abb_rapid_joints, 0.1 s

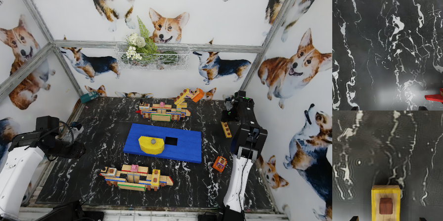R joints -17 145 134 -63 -5 -18, 538 -444 48, 28 1 -96, 6 -100 0, 53. L joints 15 67 60 -63 8 22, 249 342 167, 37 -6 -93, -15 -99 0, 53. Camera -49 -51 803, 65 0 -76, 2 -100 2
T_ROB_R: MoveAbsJ [-17.1,144.5,133.6,-62.9,-5.5,-18.2], vmax, fine, tool0;
T_ROB_R: g_MoveTo 52.9;
T_ROB_L: MoveAbsJ [14.8,67.3,60.3,-62.8,8.3,22.4], vmax, fine, tool0;
T_ROB_L: g_MoveTo 53.0;

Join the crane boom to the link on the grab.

T_ROB_R: MoveAbsJ [-16.8,147.3,132.3,-60.3,-5.3,-17.9], vmax, fine, tool0;
T_ROB_R: g_MoveTo 53.7;
T_ROB_L: g_MoveTo 53.8;
